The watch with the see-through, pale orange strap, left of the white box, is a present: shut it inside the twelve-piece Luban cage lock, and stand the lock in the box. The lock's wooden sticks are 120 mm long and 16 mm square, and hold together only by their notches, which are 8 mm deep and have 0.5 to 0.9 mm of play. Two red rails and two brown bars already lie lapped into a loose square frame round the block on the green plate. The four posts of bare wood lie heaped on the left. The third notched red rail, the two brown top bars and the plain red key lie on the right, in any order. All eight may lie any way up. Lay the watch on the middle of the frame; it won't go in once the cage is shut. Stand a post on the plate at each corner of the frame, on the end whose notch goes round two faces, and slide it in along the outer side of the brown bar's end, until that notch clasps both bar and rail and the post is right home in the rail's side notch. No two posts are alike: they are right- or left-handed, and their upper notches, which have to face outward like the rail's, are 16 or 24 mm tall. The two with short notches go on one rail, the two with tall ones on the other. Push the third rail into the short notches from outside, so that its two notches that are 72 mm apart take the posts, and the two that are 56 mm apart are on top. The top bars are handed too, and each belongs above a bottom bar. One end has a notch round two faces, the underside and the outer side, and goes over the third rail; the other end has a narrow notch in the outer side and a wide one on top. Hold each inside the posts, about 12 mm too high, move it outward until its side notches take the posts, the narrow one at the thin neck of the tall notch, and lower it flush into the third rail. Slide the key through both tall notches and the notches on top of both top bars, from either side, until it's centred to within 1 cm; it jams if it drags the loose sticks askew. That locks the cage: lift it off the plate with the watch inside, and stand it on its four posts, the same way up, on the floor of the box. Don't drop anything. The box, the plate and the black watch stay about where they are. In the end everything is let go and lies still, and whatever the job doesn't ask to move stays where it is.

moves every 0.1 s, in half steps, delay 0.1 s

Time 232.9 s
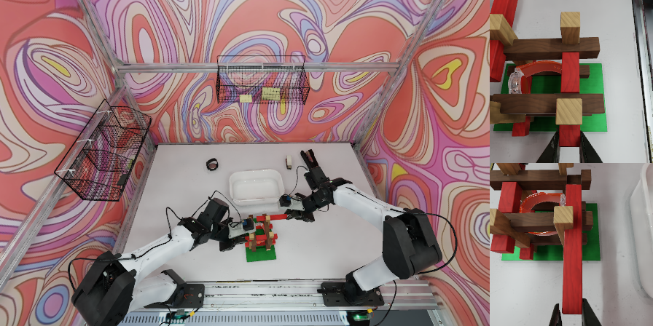C550 R540696344437577495492500600015 L502698323571571506508500400015

R487500500
R490500502
R493500503
R496500501
R496500501
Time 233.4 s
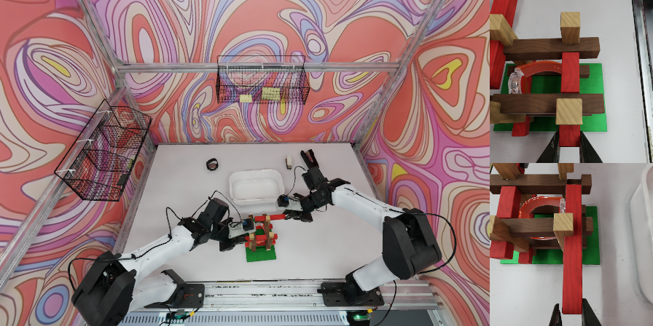C550 R539696344437577495492499600015 L502698323571571506508500400015

R496500501
R496500501
R497500503
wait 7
R496500500
R493500498499500503490
R491500499
R491500499
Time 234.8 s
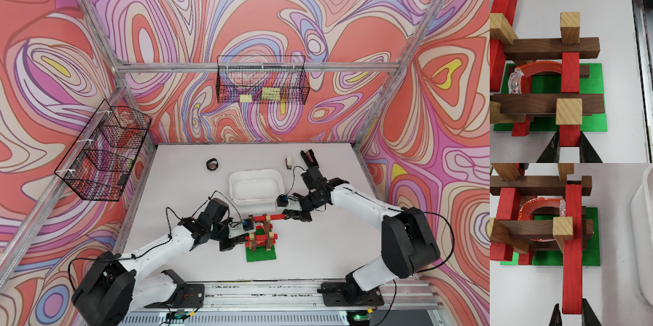C550 R538696344437577494491500600015 L502698323571571506508500400015

R489500500
R487498499501502502490
R487500499
R487500500
R487502499
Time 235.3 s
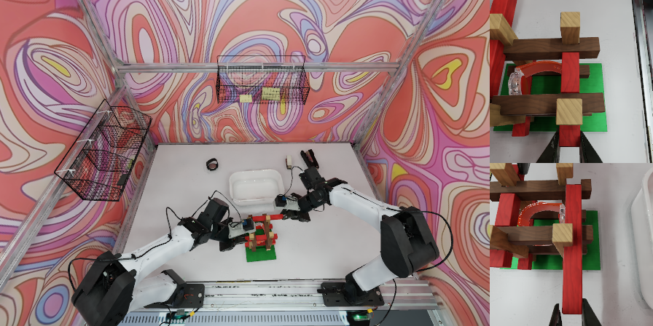C550 R536696344436577494491500600015 L502698323571571506508500400015

R487502500
R487502499
R487502499
R489502500
R491502499
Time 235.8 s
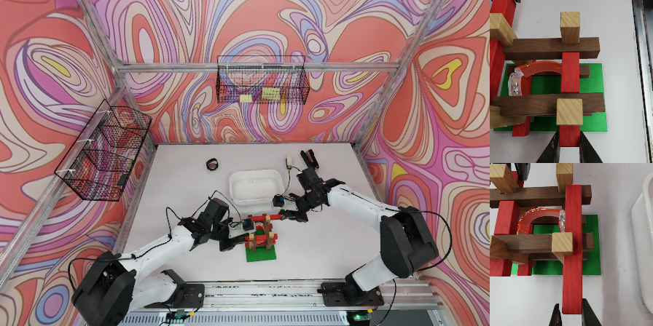C550 R534696343436577494492500600015 L502698323571571506508500400015

R496502500
hold
hold
hold
hold
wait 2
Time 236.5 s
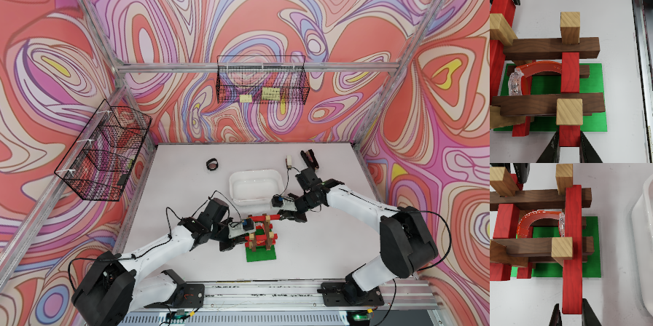C550 R534696343436577495492500600015 L502698323571571506508500400015

hold
hold
hold
hold
hold
